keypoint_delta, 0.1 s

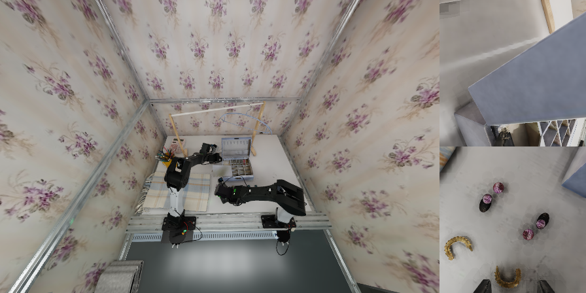R 32 859 294, -22 88 42, 87 -2 50, 37. L 18 820 544, 78 58 24, 63 -74 -24, 0. Camera 886, 0 77 64, 100 0 0

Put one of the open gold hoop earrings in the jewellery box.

R495511503491497499498499505 L500508498497506499496505498
